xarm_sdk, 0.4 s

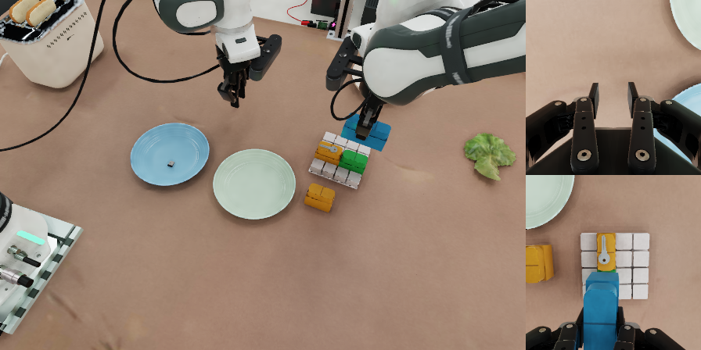R 429 -132 162, 4 -1 -100, 99 -14 4, 32. L 483 183 109, 0 0 -100, -99 11 0, 34. Camera -98 -70 719, 52 17 -84, 31 -95 0
right.set_servo_cartesian([429.2, -131.7, 162.5, 177.8, 0.2, 82.1])
right.set_gripper_position(310)
left.set_servo_cartesian([482.5, 183.5, 109.3, -179.8, 0.0, -96.1])
left.set_gripper_position(329)

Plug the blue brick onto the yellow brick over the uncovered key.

right.set_servo_cartesian([436.0, -123.9, 151.5, 179.9, 0.1, 83.2])
right.set_gripper_position(4)
left.set_servo_cartesian([482.5, 183.5, 109.3, -179.7, 0.1, -96.1])
left.set_gripper_position(324)
